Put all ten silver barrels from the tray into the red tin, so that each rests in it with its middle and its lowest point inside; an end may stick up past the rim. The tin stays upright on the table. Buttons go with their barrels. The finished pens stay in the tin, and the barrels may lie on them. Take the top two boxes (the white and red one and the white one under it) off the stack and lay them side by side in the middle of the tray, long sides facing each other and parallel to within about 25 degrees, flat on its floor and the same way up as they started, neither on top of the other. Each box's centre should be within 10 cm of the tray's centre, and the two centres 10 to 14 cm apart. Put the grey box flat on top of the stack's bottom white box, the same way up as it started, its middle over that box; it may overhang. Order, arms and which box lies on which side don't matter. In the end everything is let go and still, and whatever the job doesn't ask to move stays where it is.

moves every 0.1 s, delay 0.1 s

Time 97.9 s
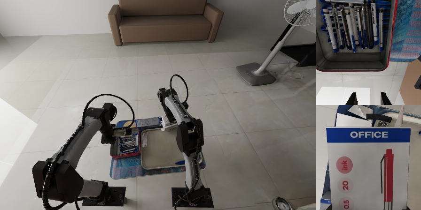C550 R529676369533594508532497405056 L439670327500600499516499401030

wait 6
R502499493501492500500
R504499486501484500500
R505497479501477500500
R504486482505472502500
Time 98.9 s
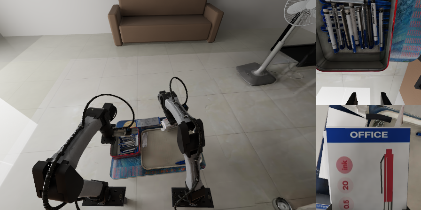C550 R531681363534594505540490409056 L439670327500600499516499401030

R501480487508470504500
R500483487507469504500
R500488487506468503500
R500491486505468503500
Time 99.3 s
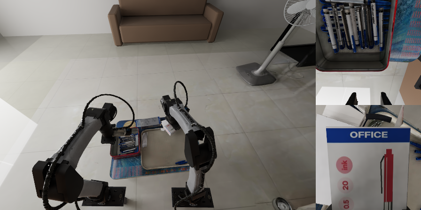C550 R532678356528595516564494423056 L439670327500600499516499401030

R499492487505468502500
R499490490505468503500
R499491492505468503500
R499493493505468502500
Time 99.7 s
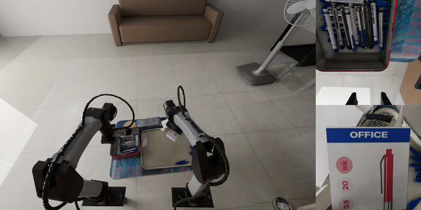C550 R533678350521595522583495445056 L439670327500600499516499401030

R498494493505468502500
R497495493505467502500
R498496493505467503500
R498496493505467503500
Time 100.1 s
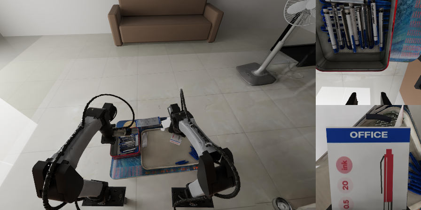C550 R534679345512596526595496470056 L439670327500600499516499401030

R497498494505467503500
R495499494506467503500
R496507492506472503500
R496513489506477503500
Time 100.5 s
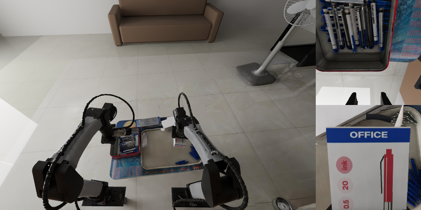C550 R535681341503596527600497497056 L439670327500600499516499401030

R496523492506484503500
R495529497507490503500
R495519505508494503500
R494516510509496503500
